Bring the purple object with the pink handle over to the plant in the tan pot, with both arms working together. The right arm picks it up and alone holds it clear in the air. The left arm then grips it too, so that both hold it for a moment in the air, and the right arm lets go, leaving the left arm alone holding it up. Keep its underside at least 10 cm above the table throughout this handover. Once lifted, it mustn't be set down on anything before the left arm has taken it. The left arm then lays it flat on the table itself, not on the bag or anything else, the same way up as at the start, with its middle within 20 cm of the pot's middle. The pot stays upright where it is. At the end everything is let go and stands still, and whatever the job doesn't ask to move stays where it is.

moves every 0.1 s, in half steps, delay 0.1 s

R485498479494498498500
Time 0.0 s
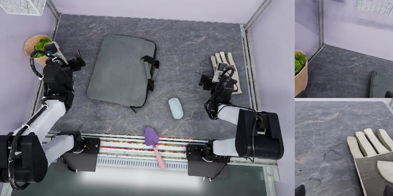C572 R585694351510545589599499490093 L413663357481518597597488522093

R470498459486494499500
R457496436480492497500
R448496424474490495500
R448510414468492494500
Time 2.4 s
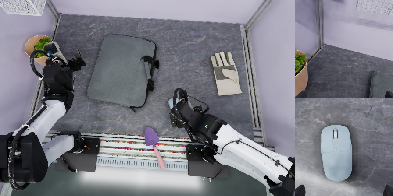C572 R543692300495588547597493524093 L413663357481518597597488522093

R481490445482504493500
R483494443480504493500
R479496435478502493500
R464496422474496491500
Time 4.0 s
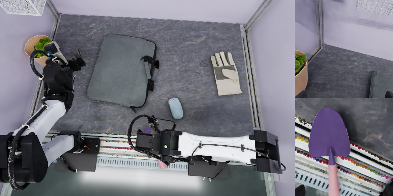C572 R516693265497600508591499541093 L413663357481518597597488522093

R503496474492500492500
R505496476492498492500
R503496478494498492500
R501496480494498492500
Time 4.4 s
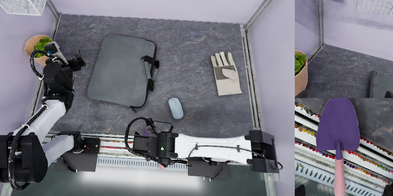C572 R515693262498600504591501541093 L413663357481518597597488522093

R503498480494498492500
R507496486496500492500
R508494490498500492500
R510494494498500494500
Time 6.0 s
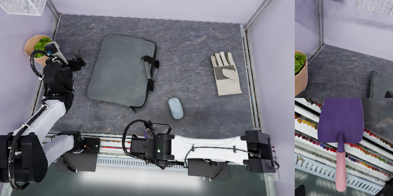C572 R515693259502600500591498542093 L413663357481518597597488522093

R494540496504500502460
R494562496506502504477
R498572498510502504500
R496568502510504504500
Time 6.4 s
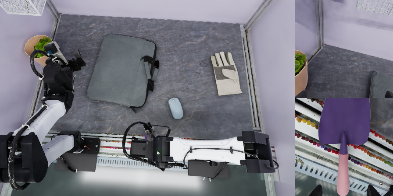C572 R515698257501600500591499542053 L413663357481518597597488522093

R490550506510504506500
R488542511508504506500
R492540510508502506500
R498538510508500502500
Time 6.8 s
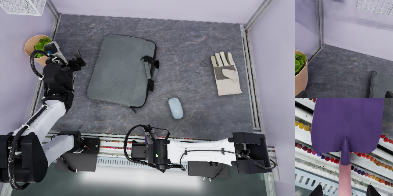C572 R514704257499600502591500541053 L413663357481518597597488522093

R500536510506500500500
R500530510
R502528508
R506530510
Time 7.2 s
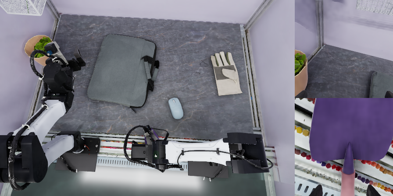C572 R513707257498600503591500541053 L413663357481518597597488522093

R506532510
R508528510
R506522510
R506516510
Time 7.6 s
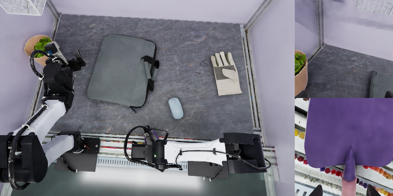C572 R513710257498600503591500541053 L413663357481518597597488522093

R508516510
R510516510
R510516510506500498500
R510514508
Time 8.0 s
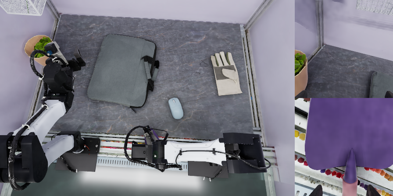C572 R513710257498600503591500541053 L413663357481518597597488522093

R504506506
hold
hold
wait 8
R502502502502500500460
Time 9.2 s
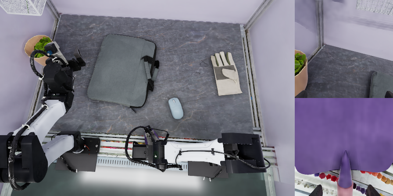C572 R514711258499600505591499541053 L413663357481518597597488522093

R500502502502500500460
R504500500500500498465
R502500498498500498482
R502500498498500498482
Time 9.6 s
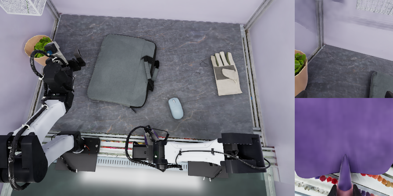C572 R513712258498600506591499541018 L413663357481518597597488522093

R502500498498500498482
R502476504
R502452508
R497428524498508500490
R488410541498516506490
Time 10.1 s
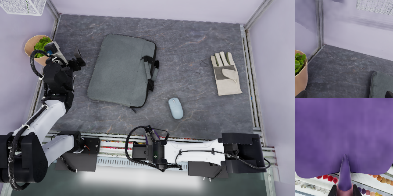C572 R514710259501600506591497541018 L413663357481518597597488522093

R488414545498518508490
R495424552498522508490
R497432558498526508490
R495438558498526508490
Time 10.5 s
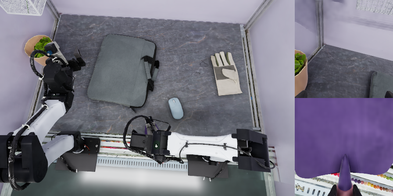C572 R513700266498600506596500529018 L413663357481518597597488522093

R489438563498528510490
R487440567499530512490
R487446563499528512490
R487452567499530512490 L516502491498506502477
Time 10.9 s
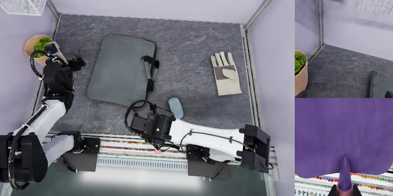C572 R512692277496600507599503513018 L413663357481518597597488522093

R485456569499532512490 L531502482496512506477
R485462565496530510490 L539502478496514506487
R483466567497532512490 L552496465495520512500
R481468567497532512490 L564496457493526514500
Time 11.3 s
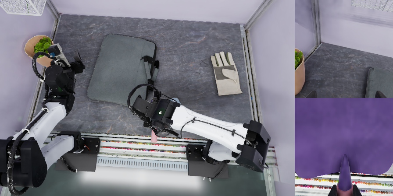C572 R511687288494599509600506496018 L417664355484519597598490518071

R481468565497532512490 L570500453491528516500
R477468569497532514490 L572504448489532519500
R477470569497532514490 L571510444485532519500
R477470569497532514490 L569514443483532519500
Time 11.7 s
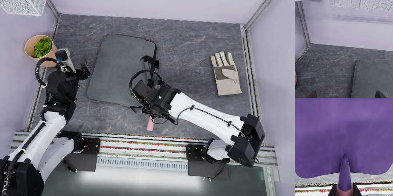C572 R510685298493599511598509481018 L426662348495519598600496506070

R477472571497532514490 L571514440483532519500
R477472571497534516490 L571518440483532521500
R479474569497532516490 L567516443483530521500
R479476571497534516490 L565512443485530521500
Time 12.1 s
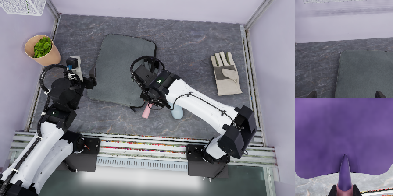C572 R508682311491599513592513462018 L439662338512525596599504486070

R478476575497534516490 L563504443485528521500
R478476573497534516490 L560494447489526521500
R480478573497534516490 L560488451491524520500
R479478571497532514490 L560492453493524520500
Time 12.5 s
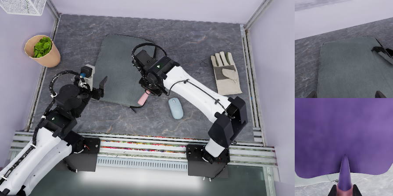C572 R507681323490598515583517446018 L452665328528534590594511467070

R481480569497532514490 L558494455493522518500
R483482557499526514490 L560496463493522518500
R486484545499522512490 L565494471495522518500
R488484535497518512490 L565498477495520516500
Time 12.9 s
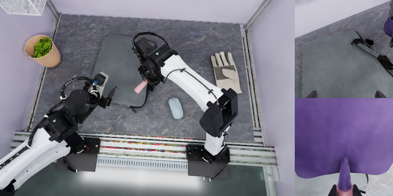C572 R505680333489598517573520434018 L463665319539541583586517451070

R487484525498512510490 L563502485497520516500
R491486514498508508490 L556498495499516512500
R492488504498504508490 L550494502500514510500
R490488504498502508490 L544482504502514504500
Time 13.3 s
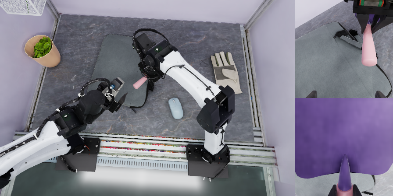C572 R505680336489598517568520430018 L473671316544551574576522439070

R490488504498502508490 L540476504504512500500
R490488504498500508490 L538474506506512498500
R492488504500500506490 L536474506506512496500
R494494504 L534474508506510496500
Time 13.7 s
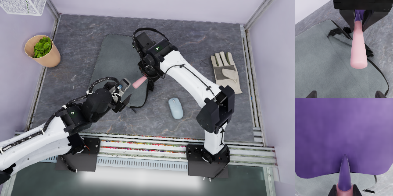C572 R504679336487598517568521429018 L477673316544555571573525436070

L534472508506510494500
L534470508504510494500
L534472506504510494500
L530470505506510494500
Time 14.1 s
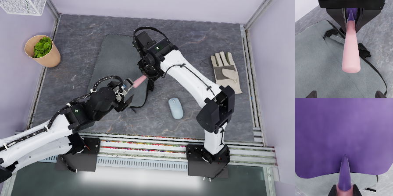C572 R503678337486598516567522429018 L480675316546556569570525433070

L524470505506508494500
L520470503506506494500
L518470505506504494500
L518470505506504494500
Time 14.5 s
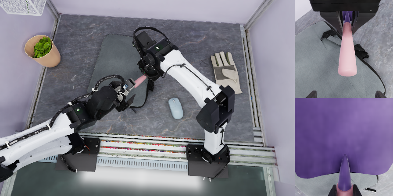C572 R503678337486598516567522429018 L481675316547557568568525431070

L516468505506504492500
L514472503506504494500
L508484502504502496500
L504494500
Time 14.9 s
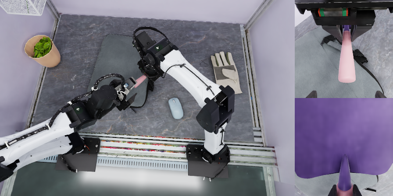C572 R503678337486598516567522429018 L483672317549554568568525431070

hold
hold
hold
hold
L509514512502500502482
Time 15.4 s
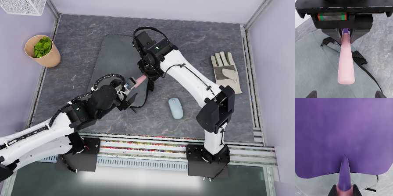C572 R503678337486598516567522429018 L483671317550553568568525431070

L517524521506502506482
L517528523506502506490
L515528523506502506500
L511524521
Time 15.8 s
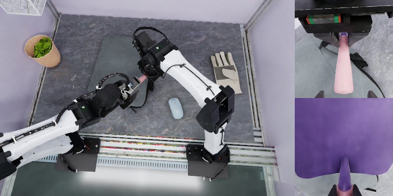C572 R503678337486598516567522429018 L486673319550553568566527430053

L509528520
L503528518
L499526514500498504500
L497526514
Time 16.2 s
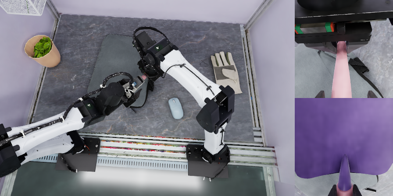C572 R503678337486598516567522429018 L489675322551552569565529430052

L499526514
L499528514
L497524512
L494518508
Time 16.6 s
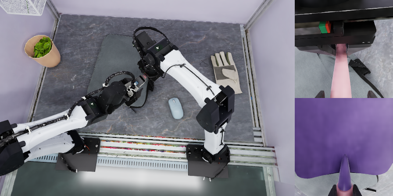C572 R503678337486598516567522429018 L491677324550552569565530430052

L492514506
L490514504
L490516504
L490516502
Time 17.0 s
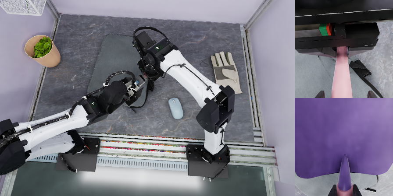C572 R503678337486598516567522429018 L491677324550551570565530431052

L494516498
L496514496
L496510498
L498506498
